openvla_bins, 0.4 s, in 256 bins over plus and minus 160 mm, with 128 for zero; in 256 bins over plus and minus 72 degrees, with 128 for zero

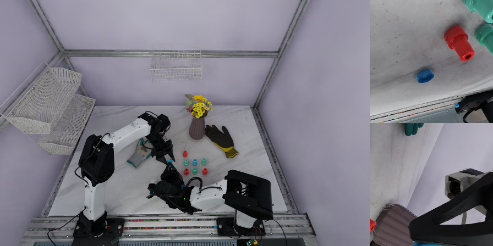R -67 200 800, -18 -56 81, -41 -70 -58, 17. L -72 182 823, 43 80 41, 90 -43 -10, 39. Camera 866, 1 -64 -77

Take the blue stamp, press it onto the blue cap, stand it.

140 145 113 117 127 124 0 99 121 117 149 133 141 130
